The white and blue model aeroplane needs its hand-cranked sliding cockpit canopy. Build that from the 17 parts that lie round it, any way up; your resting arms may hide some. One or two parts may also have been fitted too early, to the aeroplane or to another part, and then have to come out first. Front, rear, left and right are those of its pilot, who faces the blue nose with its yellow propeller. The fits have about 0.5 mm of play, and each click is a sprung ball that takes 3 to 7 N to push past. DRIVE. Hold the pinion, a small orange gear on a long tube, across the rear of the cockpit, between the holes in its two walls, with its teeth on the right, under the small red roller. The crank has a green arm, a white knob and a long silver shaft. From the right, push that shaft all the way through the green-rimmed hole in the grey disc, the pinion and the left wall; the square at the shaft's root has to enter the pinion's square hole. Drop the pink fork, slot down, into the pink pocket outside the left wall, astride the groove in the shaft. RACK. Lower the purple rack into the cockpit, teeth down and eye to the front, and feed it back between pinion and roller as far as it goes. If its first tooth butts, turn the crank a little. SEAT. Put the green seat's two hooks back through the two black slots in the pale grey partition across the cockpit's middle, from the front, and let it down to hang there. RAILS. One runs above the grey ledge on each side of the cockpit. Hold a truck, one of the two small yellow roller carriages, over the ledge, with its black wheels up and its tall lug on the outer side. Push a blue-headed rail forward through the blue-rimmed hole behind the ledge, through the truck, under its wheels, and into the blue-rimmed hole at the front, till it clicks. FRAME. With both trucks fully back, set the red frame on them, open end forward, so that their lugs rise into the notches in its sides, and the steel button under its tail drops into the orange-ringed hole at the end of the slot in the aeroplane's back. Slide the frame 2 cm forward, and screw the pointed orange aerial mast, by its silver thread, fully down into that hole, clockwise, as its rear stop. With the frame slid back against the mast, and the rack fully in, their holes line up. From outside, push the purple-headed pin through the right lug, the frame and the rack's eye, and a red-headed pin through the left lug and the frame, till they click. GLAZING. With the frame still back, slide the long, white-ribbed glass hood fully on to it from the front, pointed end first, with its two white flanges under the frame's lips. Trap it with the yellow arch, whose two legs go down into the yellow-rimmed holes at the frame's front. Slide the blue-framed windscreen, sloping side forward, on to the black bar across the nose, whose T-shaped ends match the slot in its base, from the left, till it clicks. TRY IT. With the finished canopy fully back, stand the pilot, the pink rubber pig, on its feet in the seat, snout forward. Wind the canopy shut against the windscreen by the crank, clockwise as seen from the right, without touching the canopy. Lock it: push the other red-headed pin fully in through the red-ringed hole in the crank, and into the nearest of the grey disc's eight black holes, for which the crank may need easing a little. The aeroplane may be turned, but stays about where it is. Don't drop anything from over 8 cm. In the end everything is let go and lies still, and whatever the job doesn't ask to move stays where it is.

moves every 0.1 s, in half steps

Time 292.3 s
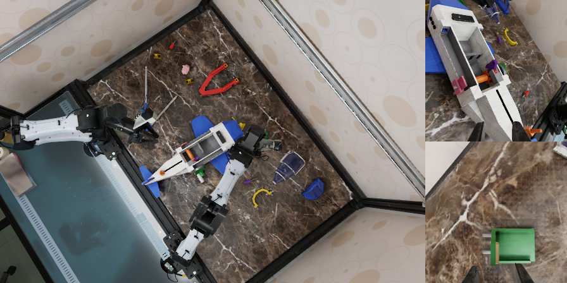C581 R560818304549578538500544410031 L454786296582545465497443418024

R523540519
R522540518
R516536516
R514532515
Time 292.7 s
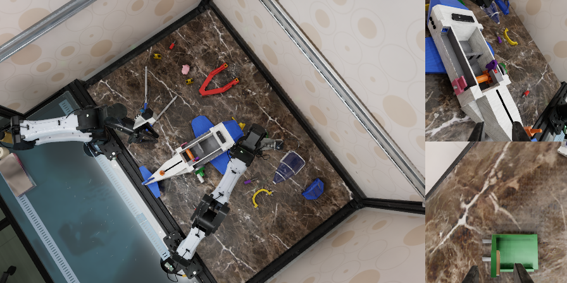C581 R561820305549578538499544410031 L454786296582545465497443418024

R512528514
R512528514
R512528514
R512530511
R510528507
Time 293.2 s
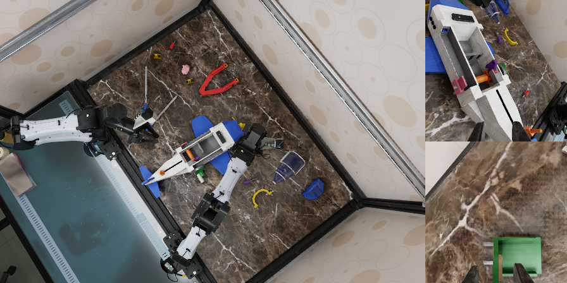C581 R562821306549578538500544410031 L454786296582545465497443418024

R507522505
R507520505
R507520505
R507520505
R507520505
R507520505
R507520505
R507520505
R505518503
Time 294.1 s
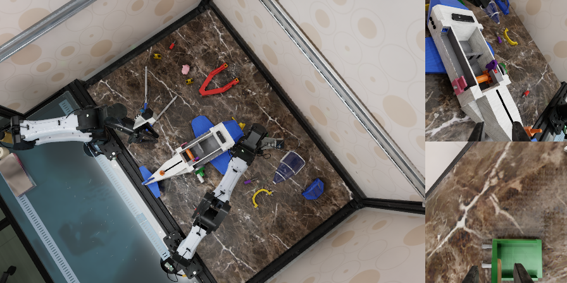C581 R562823306549578538500544410031 L454786296582545465497443418024

R503512502
R500502503
R502496504
R502496504
R500498503
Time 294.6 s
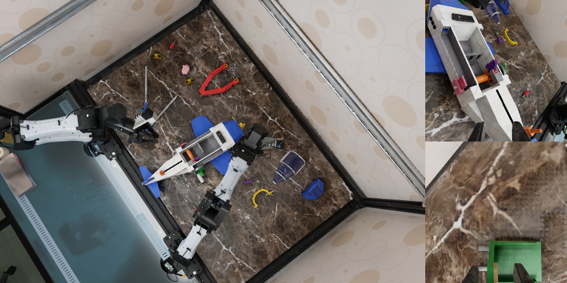C581 R563824306549578538500544410031 L454786296582545465497443418024

hold
hold
hold
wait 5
R500502500500500497469
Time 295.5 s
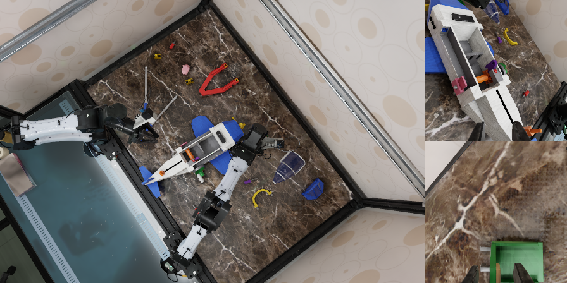C581 R563823306549578539500544410022 L454786296582545465497443418024

R500502500500500497469
R498502499498500499486
R498504496497500500493
R498504496497500500493
R498504496497500500493
R498504496
R498504496
R498504496
R498504496
